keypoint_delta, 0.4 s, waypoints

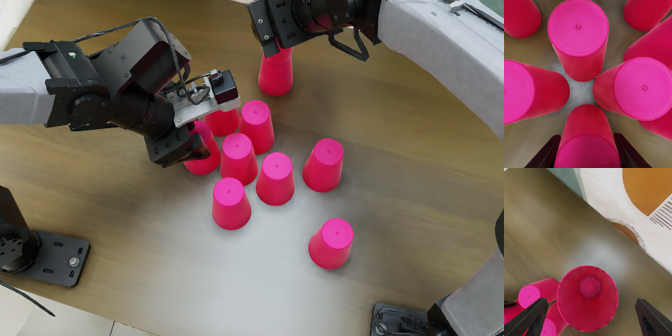R 44 525 457, -30 78 54, 89 2 46, 91. L -86 639 328, 47 87 14, 31 -2 -95, 50. Camera 705, -1 92 40, 100 1 0

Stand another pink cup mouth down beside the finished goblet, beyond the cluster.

R524464448508520469511516484 L500500500499500504501500496
